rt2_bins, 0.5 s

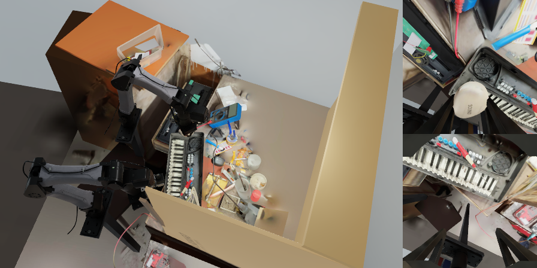R 213 -161 239, 21 12 -97, 50 -87 0, 92. L 313 192 181, 2 3 -100, 64 -77 -1, 48. Camera 504 -511 1355, -9 51 -86, 99 17 0

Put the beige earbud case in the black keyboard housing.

0 128 128 128 128 128 128 0 114 81 106 128 128 90 133
